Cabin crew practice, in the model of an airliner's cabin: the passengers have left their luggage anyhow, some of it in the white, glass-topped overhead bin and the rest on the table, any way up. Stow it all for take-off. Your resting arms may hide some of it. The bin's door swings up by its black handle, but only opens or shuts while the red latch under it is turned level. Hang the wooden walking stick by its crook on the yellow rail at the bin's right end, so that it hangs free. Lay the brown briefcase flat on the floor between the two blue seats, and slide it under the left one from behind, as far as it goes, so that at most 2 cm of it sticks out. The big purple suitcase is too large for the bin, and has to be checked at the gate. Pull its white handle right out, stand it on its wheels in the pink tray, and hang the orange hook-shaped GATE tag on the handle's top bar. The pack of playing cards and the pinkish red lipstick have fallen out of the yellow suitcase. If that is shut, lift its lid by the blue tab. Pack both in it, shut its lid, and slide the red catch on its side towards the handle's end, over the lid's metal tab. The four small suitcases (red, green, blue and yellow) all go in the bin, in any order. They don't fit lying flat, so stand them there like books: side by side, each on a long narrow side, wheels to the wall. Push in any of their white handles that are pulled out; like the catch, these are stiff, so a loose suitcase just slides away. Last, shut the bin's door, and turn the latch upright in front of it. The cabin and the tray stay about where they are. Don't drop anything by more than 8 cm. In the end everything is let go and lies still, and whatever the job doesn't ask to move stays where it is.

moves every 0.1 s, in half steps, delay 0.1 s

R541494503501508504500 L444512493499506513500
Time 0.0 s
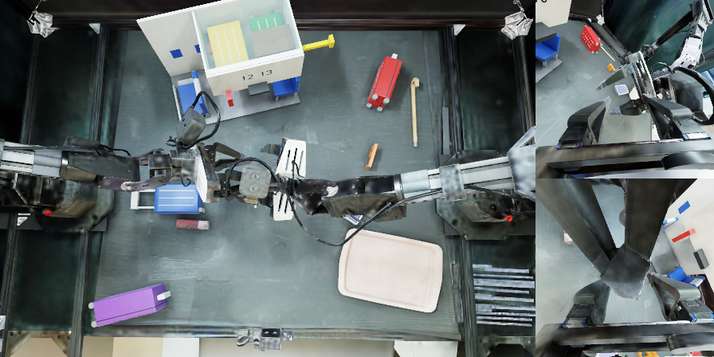C580 R490690293439570537517466592063 L492674286593534512534432435062

R582488506501514509500 L387524489499512523500
R555474522510528527500 L359518480504524537500
R509470537519540541500 L356514476511534546500
R477470548528544546492 L364504481517538549500
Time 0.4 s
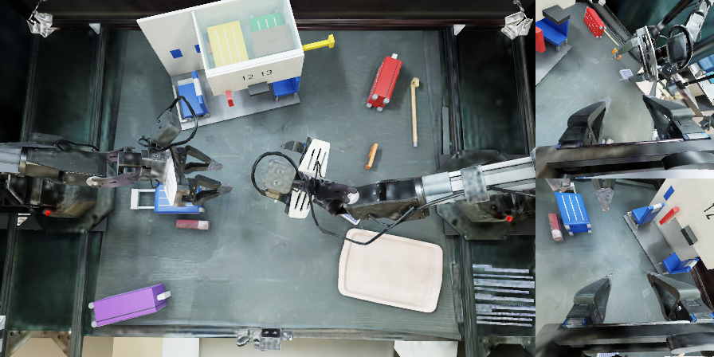C580 R500690296439564548535467588063 L474677282587549502536438430062

R469478549532544546492 L369498487528540546500
R459476543532542546491 L381488491531540544500
R454472539531542547495 L394476492533540543500
R455476537529542548494 L407472492533538543500
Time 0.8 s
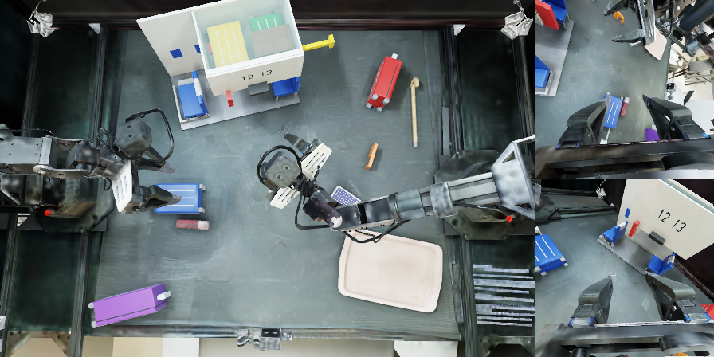C580 R496687305444538574567468567053 L451678279569572493532461414062

R455478534527542549500 L415470491532538541500
R455482534526542548494 L427468490529540541500
R454482532523542547495 L435470494529538541500
R456486528520538542493 L453472496525532536500
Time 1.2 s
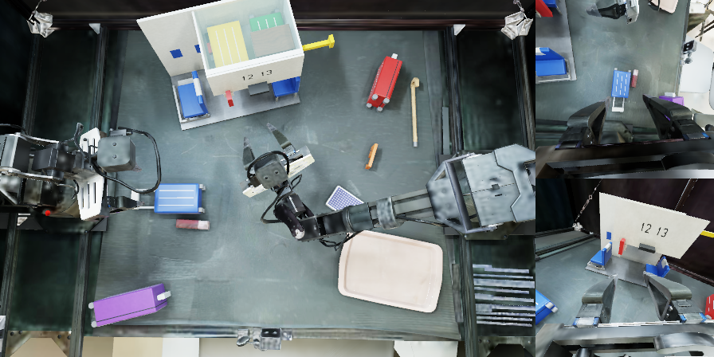C580 R490685311459511591589482542046 L436674278546589495517485403062

R458490527515534538495 L468476496524528530500
R465494520508522529500 L489480498515518518500
R469494512505512521500 L503482500511512509500
R479490505502506513500 L507486500505504504500
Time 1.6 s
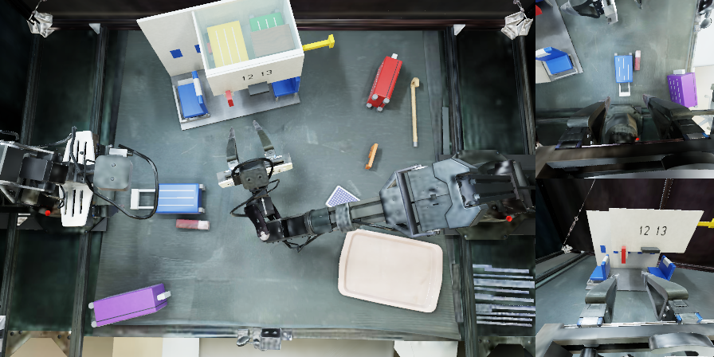C580 R484686314474498597597496526041 L430671277531595500503499400062

R490486502501502509500 L507490500
R496484505500502507500 L508492497
R497486502502502506500 L506494498
R498486504502502506500 L506492498
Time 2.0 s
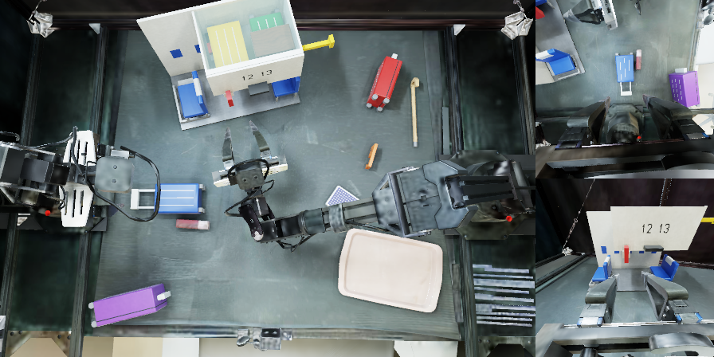C580 R483687314476497597597498524041 L430671277529596502502501400062

R498484504 L506492498
R498488504 L504494499
R498490504
R498492501
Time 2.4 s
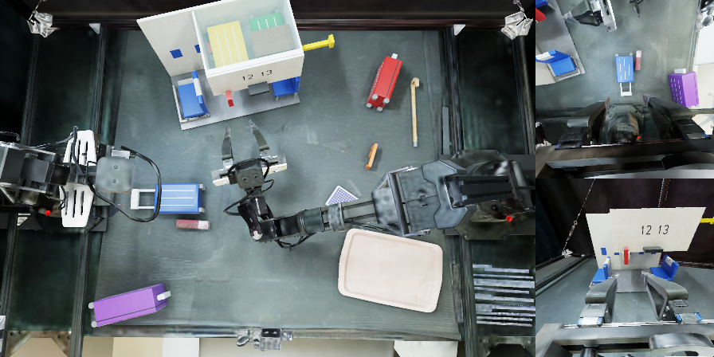C580 R482686315476496597597499524041 L431670277530596502502501400062

R500492500
R499496498
R499496498
R500496497
R500496497
R499496498
R499496498
R499496498
hold
R499496498
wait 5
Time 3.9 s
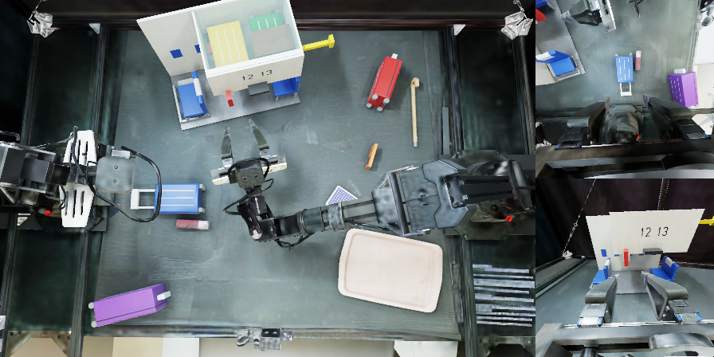C580 R482685315477496597597500523041 L431670277529596501502501400062

hold
R491496519497498500500
R484492533
R484494543
R488494538
R492496530
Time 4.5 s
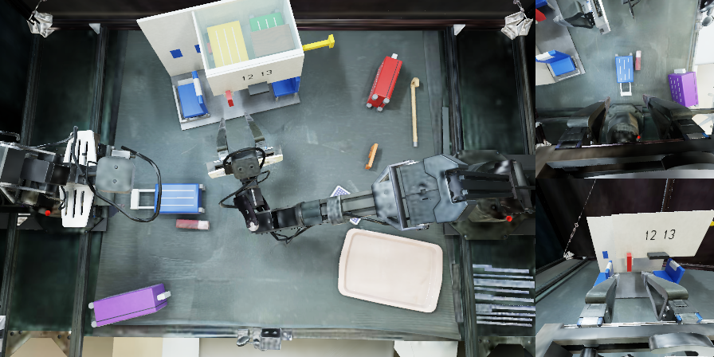C580 R480684320475497597597501525041 L431670277529596501502501400062

R494504526
R494504523
R496506522
R496508522
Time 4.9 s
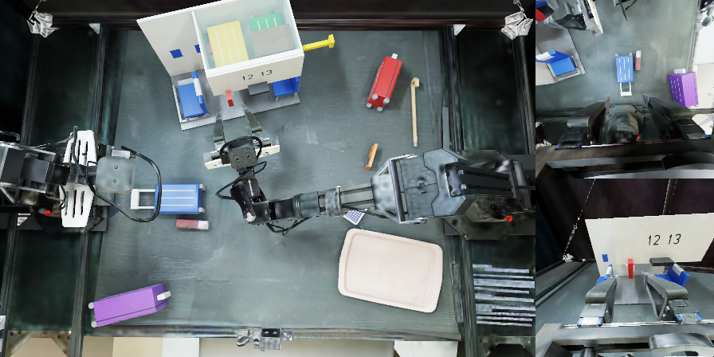C580 R478683323475497597597502525041 L431670277529596501502501400062

R497510520
R497512520
R498512514
R500512510
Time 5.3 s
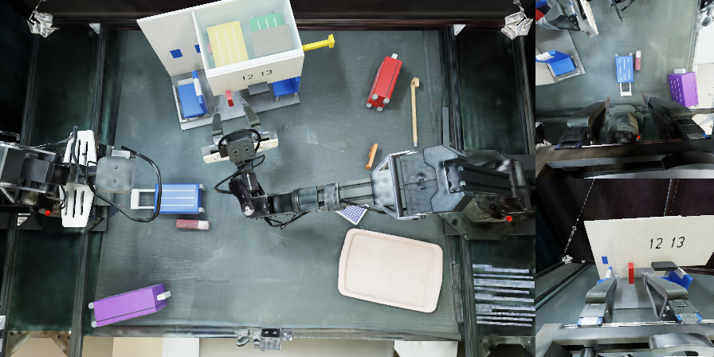C580 R478682326475497597597502525041 L431670277529596501502501400062

R501514504
R502516503
R502516503
R501514504
R501514504
R502516503
R501510502
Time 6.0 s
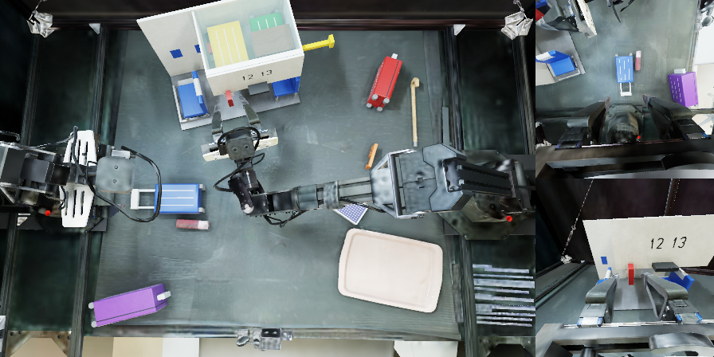C580 R478683327476497597597501524041 L431670277529596501502501400062

R500504500
hold
hold
hold
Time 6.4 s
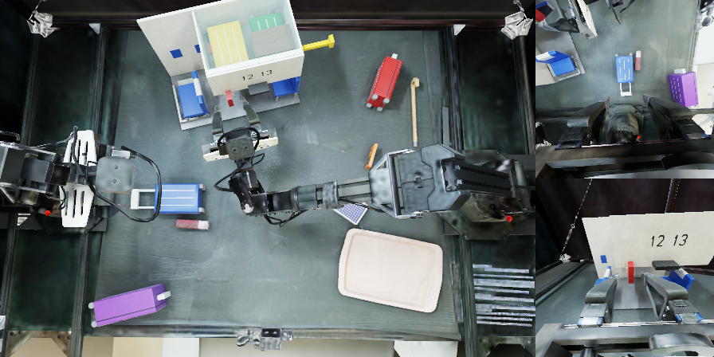C580 R478683327476497597597501524041 L431670277529596501502501400062

hold
R500500500500498500466
R500500500500498500466
R501500502500500500480
hold
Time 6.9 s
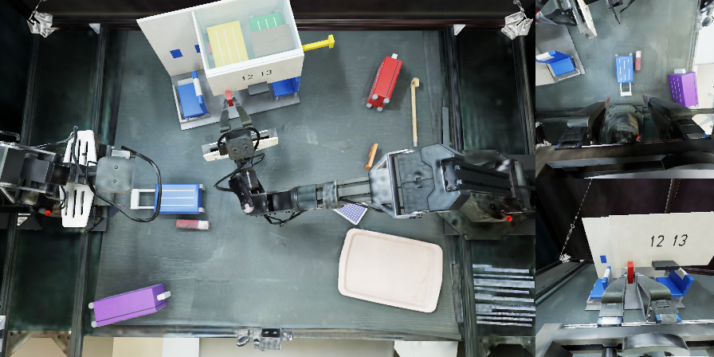C580 R478683327476497597597500524010 L431670277529596501502501400062

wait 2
R500500500511498456500
R501500502522498413500
R502502499528500390500
R502500499530500386500
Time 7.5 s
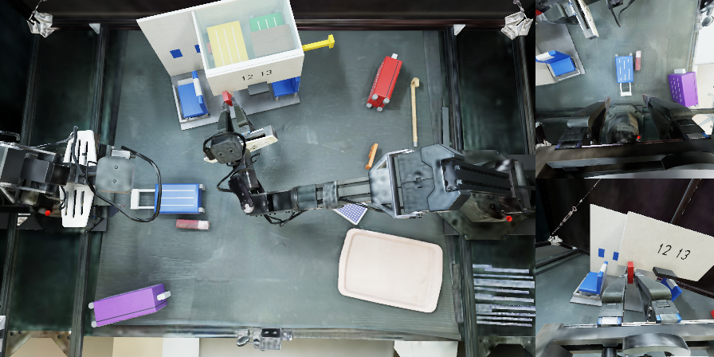C580 R477683327473497596590464524010 L431670277529596501502501400062

R502500499530502386500
R502502499530502386500
R502500499529502389500
R502500499529502389500
